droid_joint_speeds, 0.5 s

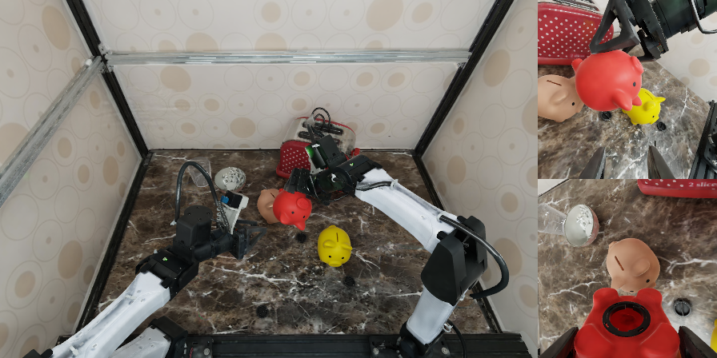R joints 34 102 94 -47 -6 45, 372 -31 214, 41 40 -82, -5 -88 -46, 77. L joints -30 51 35 -7 25 -12, 238 86 237, 52 -78 -35, -70 -62 35, 32. Camera -141 60 879, 64 0 -77, -1 -100 0

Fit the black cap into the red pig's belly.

[0.01, -0.01, -0.01, 0.01, -0.01, -1.79, 0.60, -0.38, 0.25, 0.22, -0.60, -0.33, 0.20, 0.75]
